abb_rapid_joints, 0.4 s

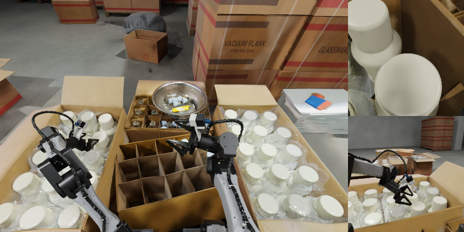R joints -2 63 46 41 -73 24, 273 -21 702, 31 94 12, 95 -31 -2, 92. L joints 45 128 104 -43 51 61, 445 435 431, 73 -38 -57, -45 -89 1, 93. Camera -80 -5 1142, 70 -3 -71, -2 -100 2
T_ROB_R: MoveAbsJ [-2.3,63.1,45.5,41.3,-72.7,23.5], vmax, fine, tool0;
T_ROB_R: g_MoveTo 92.3;
T_ROB_L: MoveAbsJ [45.3,128.2,104.2,-43.1,51.2,61.1], vmax, fine, tool0;
T_ROB_L: g_MoveTo 92.6;

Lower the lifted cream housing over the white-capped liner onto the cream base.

T_ROB_R: g_MoveTo 93.2;
T_ROB_L: MoveAbsJ [45.6,127.2,104.1,-46.2,50.5,61.0], vmax, fine, tool0;
T_ROB_L: g_MoveTo 93.2;
